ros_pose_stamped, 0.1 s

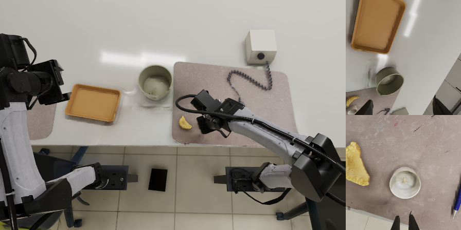R 212 -114 75, 15 4 -99, 35 -94 2, 8. L 274 347 316, 49 -1 -87, 85 26 47, 65. Camera -2 16 871, 30 1 -95, 1 -100 -1
right_pose: {position: {x: 0.2124, y: -0.1140, z: 0.0748}, orientation: {x: -0.981, y: -0.176, z: -0.080, w: 0.006}}
right_gripper: {position: 0.0082}
left_pose: {position: {x: 0.2736, y: 0.3473, z: 0.3165}, orientation: {x: 0.592, y: 0.766, z: 0.149, w: 0.201}}
left_gripper: {position: 0.0649}

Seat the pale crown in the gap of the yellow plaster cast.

right_pose: {position: {x: 0.2335, y: -0.1060, z: 0.0704}, orientation: {x: -0.978, y: -0.206, z: -0.044, w: 0.003}}
right_gripper: {position: 0.0076}
left_pose: {position: {x: 0.2736, y: 0.3474, z: 0.3165}, orientation: {x: 0.592, y: 0.766, z: 0.150, w: 0.202}}
left_gripper: {position: 0.0645}
